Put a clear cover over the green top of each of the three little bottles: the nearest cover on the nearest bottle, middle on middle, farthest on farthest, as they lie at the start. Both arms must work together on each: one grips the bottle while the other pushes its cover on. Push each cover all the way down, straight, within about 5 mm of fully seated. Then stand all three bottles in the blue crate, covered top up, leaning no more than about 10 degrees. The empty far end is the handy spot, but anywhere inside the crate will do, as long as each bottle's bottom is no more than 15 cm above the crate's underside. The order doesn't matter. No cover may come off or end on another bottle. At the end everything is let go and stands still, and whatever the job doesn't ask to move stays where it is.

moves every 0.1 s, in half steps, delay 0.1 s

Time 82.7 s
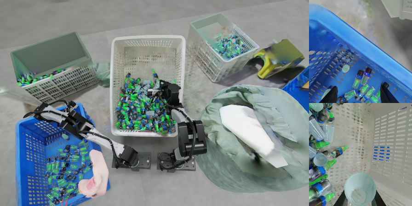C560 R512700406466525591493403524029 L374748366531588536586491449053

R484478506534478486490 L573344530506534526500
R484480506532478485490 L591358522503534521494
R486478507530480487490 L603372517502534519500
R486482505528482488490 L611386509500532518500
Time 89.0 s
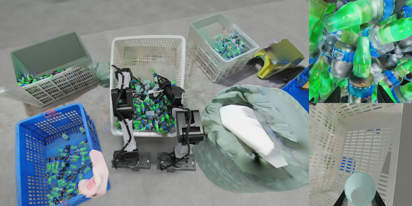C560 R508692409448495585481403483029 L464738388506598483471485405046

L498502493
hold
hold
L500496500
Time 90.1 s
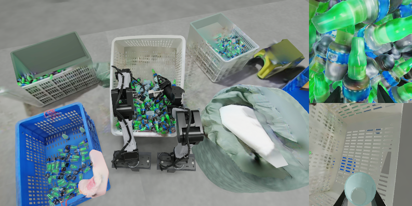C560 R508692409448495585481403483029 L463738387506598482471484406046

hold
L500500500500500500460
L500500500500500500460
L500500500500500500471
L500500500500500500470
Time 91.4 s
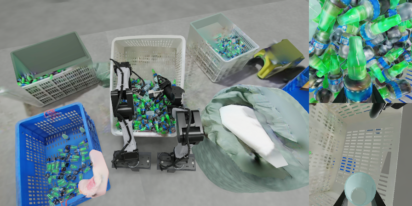C560 R508692409448495585481403483028 L463724390504599486474488404030

L499430506517462488490
L509448496512460476490
L515456491508458469490
L520462486504458466490
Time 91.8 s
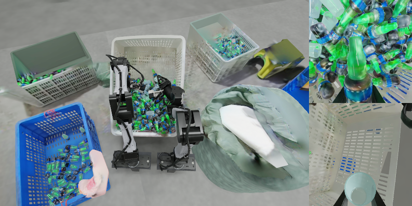C560 R508692409448495585481403483028 L463713390511599496490497401030

L523466483503458464490
R480500489 L522468479499458461490
R458500477500500498490 L520466478499456461490
R435498463501500496490 L515466479497456462490
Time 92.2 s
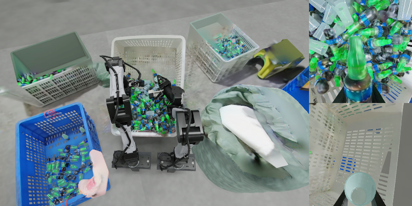C560 R507692409448495585481403483028 L466708388524597501507499400030

R420498449501500494490 L511464480499456463490
R426496449501502494490 L506466483498458465490
R437498454501506496490 L504468484498460465490
R456498462499508496490 L501472486498466467490
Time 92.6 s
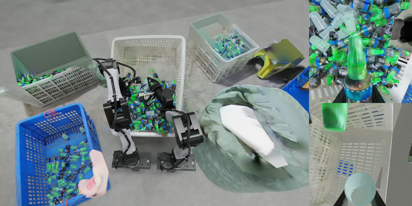C560 R492689402445494583480404480028 L466703384537592508526498403030

R469500468497508497490 L501474488497470468490
R489502477499508498490 L500478490498474473490
R500506484499506498490 L502482492497478477490
R505512489497504497490 L501486496498484481490
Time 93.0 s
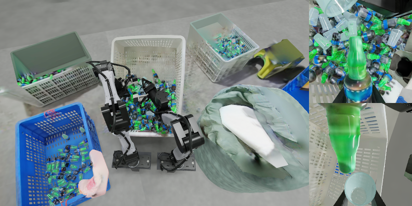C560 R487687399447493585479404480028 L465699382546588514539494408030

R503512486 L502492499497488485490
R501512486 L502496499498492489490
R499510485 L502496499498494491490
R498508489 L500494500498494491490
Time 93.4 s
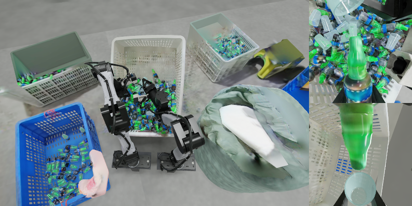C560 R487688399448494585478404480028 L466699382548586515541492409030

R499506494 L500494500500494492490
R499504496 L500496502499496494490
hold
hold
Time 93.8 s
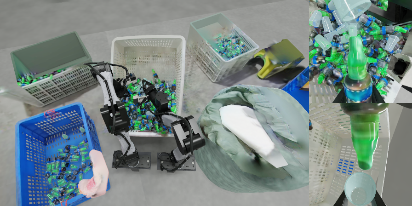C560 R487689398448495585478404481028 L466698382550585515543491410030

hold
hold
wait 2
R494498499501498496490
R488496497504494491490
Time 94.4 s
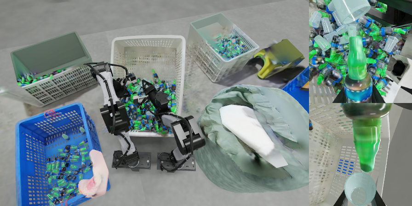C560 R487689397448496585477404481028 L466698382551585515543490410030

R482490498505492487490
R478484497507490487490
R478476499508490492490
R483468502511492497490
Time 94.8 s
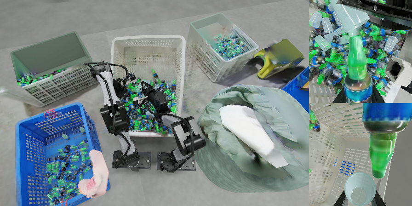C560 R486692396446501584471406483028 L466698382551585516543491410030

R486466505510494500490
R488466505510494502490
R488466505510496502490
R490466506507496504490
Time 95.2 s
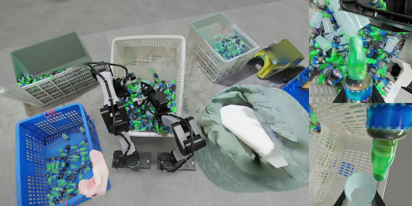C560 R485691396445501584470407481028 L466698382551585516543491410030

R493474504505496503490
R496486501
R498496500
hold
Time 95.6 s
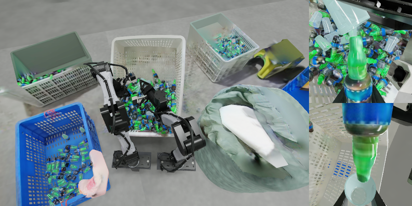C560 R484688397444498582471407478028 L466698382551585516543491410030

hold
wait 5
R493502496
R484506490
R478512482502506500490
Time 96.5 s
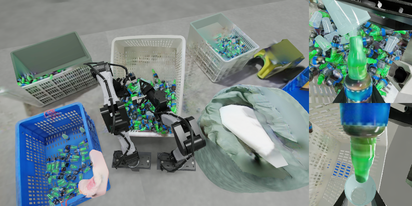C560 R482687396442497582472407477028 L466698382551585515543491410030

R478520480500512502490
R486528480500518502490
R485532478501520502490 L502504500
R481534477501520502490 L502504499
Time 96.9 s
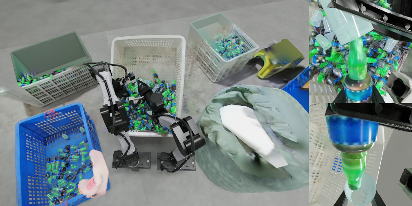C560 R481686395450493586472407476028 L465698382551585516544490411030

R479536474500520502490
R474538471501522502490 L504502501
R469540468501524502490 L506502501
R470538470499514498490 L508500502
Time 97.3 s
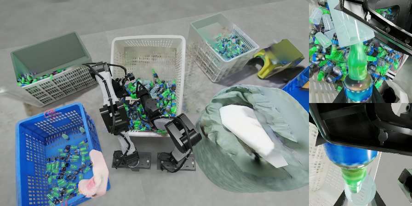C560 R479688393467486593473407476028 L464698381549586515544491411030

R477532478497504495490 L510500500
R485524484498498493490 L512498501
R483526486498494493490 L510500502
R481526485496492493490 L506500499
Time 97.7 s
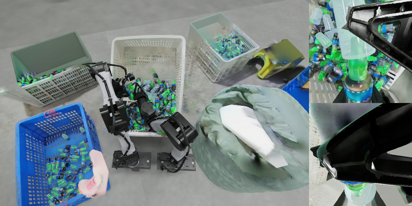C560 R479688392472485595472407477028 L464698381550585516544491410030

R481526485496490493490 L504502499
R482526487496490493490
R484522490497492495490
R495516497
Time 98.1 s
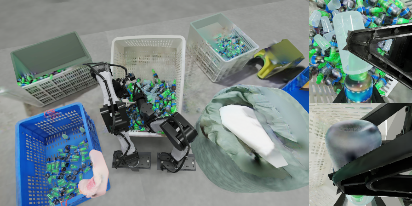C560 R477690390469486594472407477028 L466698381551585515543490410030

R499512498 L496500501
R498510500
R500508500 L496498501
R500506500 L496498501
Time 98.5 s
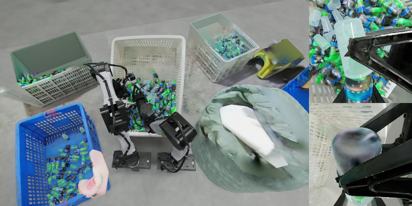C560 R476691390469486594472407477028 L465698381551585515543489410030

R500506500
R502506500
R502504500
R502504500
L498496501
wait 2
R495506495500508500509 L500496502502500500509
R488508489501514502500 L500496502
R486510488501512502500 L501496502
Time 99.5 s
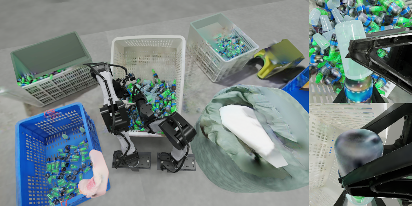C560 R475692389469487594471407477029 L465699381551585514543489411030

R488506491501510502500 L503494503
R491502496 L505494505
R490502498 L505492505
R490500500500500498516 L505492505505498495500
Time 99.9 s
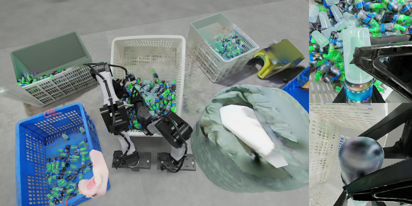C560 R475693388474485596472407478029 L465699381549586513544489411030

R490500500500500498516 L505492505505498495500
R499496504500502500509 L502496499
R506490508 L498500491
R504490507 L498502491
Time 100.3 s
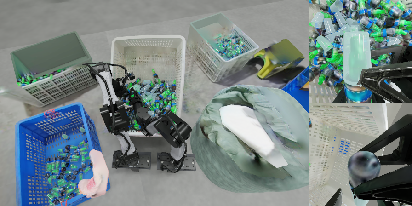C560 R473694387472486595471407478044 L465698383552584517544491411030

R504490507 L498502493
R513492479496494499500 L498502493
R524496450491482496500 L498502493
R533502450487476495500 L497502495
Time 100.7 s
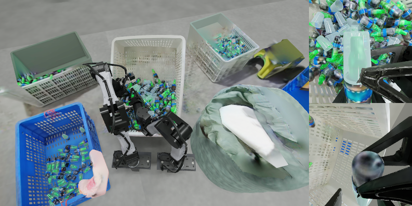C560 R473695385471490595468407480044 L465698383552584517544491411030

R535506467484476498500 L497502495
R532512485482476500500 L497500495
R536518488481476502500 L497502495
R533518498481478502500 L497502495
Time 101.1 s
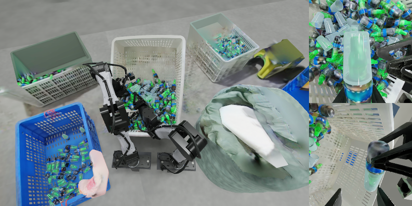C560 R479699380458505591462408487044 L465698383552584517544491411030

R534524506479478501500 L497502495
R534528512480478499500 L499502496
R534524514480478499500 L499502496
R504508528487482501500
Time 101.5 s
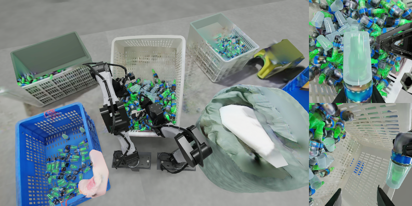C560 R486706382452519586458409497044 L465698382551584517544491411030

R475486543499488506500
R457468557506492508500
R460472562508498508500
R471460544512500509500
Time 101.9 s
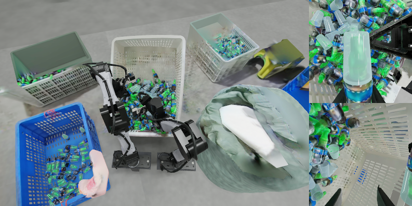C560 R482708388447523581458409499044 L465698382551584517544491411030

R483454527514502512500
R489444512518502513500
R487440509521502515500
R485440509519504515500
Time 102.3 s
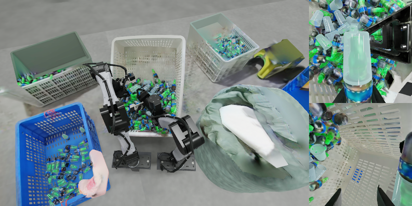C560 R479703392445515582462408492044 L465698382551584516544491411030

R484450506515504514500
R488458507513506514500
R485454504513504514500
R481452502511502513500
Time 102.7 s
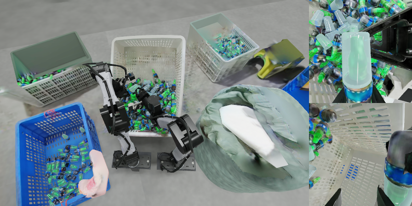C560 R477700392446509584464408487044 L465698382551584517545491411030

R480450499513500514500
R476446498513498514500
R472446497513498514500
R468444494513496514500 L504502501
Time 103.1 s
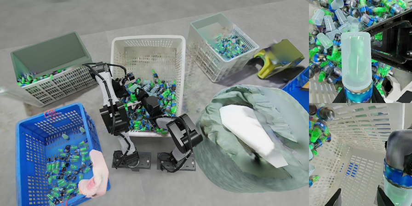C560 R477700392448508585464408487044 L464698382550585517545491411030

R468444494513494514500 L506500501
R468446496513492514500 L506500501
R468448496513492514500 L506500501
R470448495511490513500 L506500501
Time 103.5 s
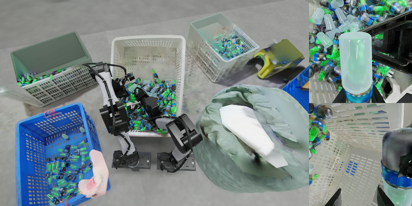C560 R477699392450506586465408486044 L464698382550585517545491411030

R470452495509490513500 L505500503
R470452495509490513500 L506500501
R470454495509490513500 L506500501
R473458493508490510500 L506500501
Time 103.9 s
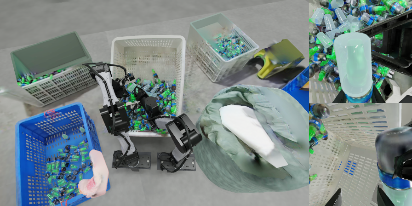C560 R476697392450504586466407485044 L464698382550585517545491411030

R479468495506492508500 L506500501
R494484499503496505500
R500492500
hold
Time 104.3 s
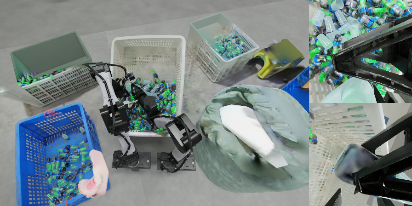C560 R472693392446499584470407480044 L465698382551584517545491411030

R504502501
R506504501 L498502500
R506504501 L496502501
R508506502 L496502501
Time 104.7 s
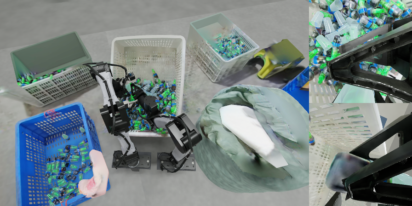C560 R472692392445498584471406479044 L465698382551584517544491411030

R508506502 L496502501
R508506502 L496502501
R508506502 L496502501
R508506502 L496502501
R524498496502502500500 L496502501
R542490488504502501500 L496502501
R574482491507502504500 L496502501
R602484502509504504500 L495500503
R579506507 L496500501
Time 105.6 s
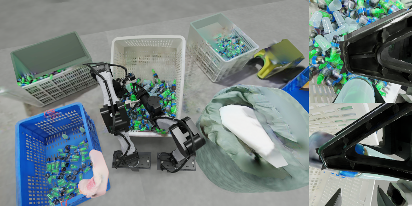C560 R478686390445492583475407474044 L466698382552584516544490411030

R539522499 L496500501
R514530495492498498500 L496500501
R511528497492500498500 L496500501
R513528497494502499500 L496500499
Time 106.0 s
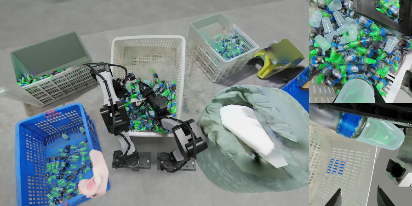C560 R483684391444489582476408471044 L466698382552584516544490411030

R515528497494504499500 L496500499
R514520501494504499500
R512512503496504499500
R509506504
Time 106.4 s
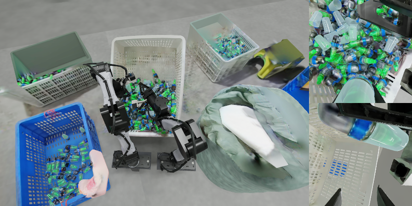C560 R484687391444490583475407473044 L466698382552584516544490411030

R506506501
R504504501
hold
hold
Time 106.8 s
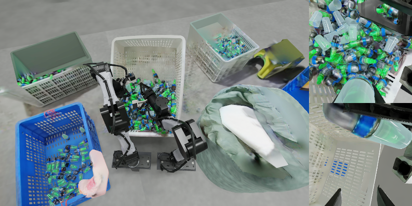C560 R485687391445491583475407473044 L466698382552584516544490411030

hold
L486498490501492502490
L474496481501484502490
L452492468505470505490
L436480458509460506490
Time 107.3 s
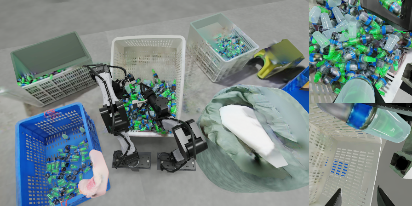C560 R485687391445491583475407474044 L462701380550585517549489413030

L426474451508452508490
L421478452507450506490
L412488456503448505490
L407494459501448502490
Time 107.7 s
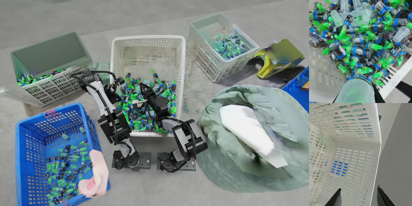C560 R485687391445491583475407473044 L450698373542585531567494426030

L397504467500448500490
L389510473498450500490
L381524481495454497490
L373540489494458492490
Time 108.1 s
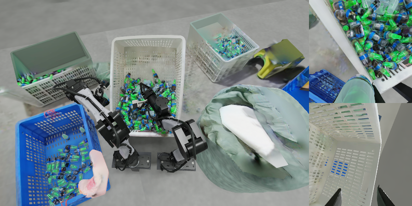C560 R485687391445491583475407474044 L431700367531586542586493450030

L366552500494464492490
L366552502495468495490
L371552504497472495490
L372556500497472495490
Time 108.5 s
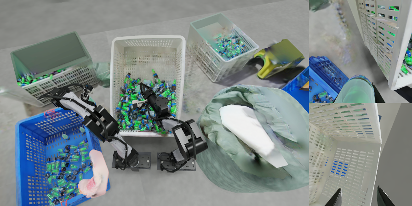C560 R485687391445491583475407474044 L412710366529586542593486465030

L373564496497474495490
L376568492499474496490
L381574489501476496490
L384578488502476499490
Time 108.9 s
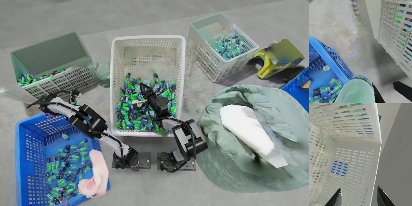C560 R485687391445491583475407474044 L392723365526586544596481479030

L391584490504474501490
L397590491504474501490
L407596492504472501490
L411602493503472503490
